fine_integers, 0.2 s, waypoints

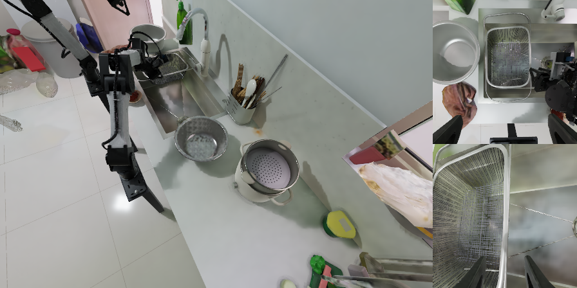R 337 211 267, 60 29 -74, 3 -94 -34, 43. L 269 349 547, 47 -2 -88, -1 -100 2, 94. Camera 101 -679 953, 35 39 -85, 85 -52 11
33720,21136,26658,-26512,1241,-8962,4289,26856,34868,54728,30285,-117,7510,9400

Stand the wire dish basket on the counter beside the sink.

33806,20948,26365,-26663,1297,-8990,4218,26854,34867,54729,30285,-117,7510,9400
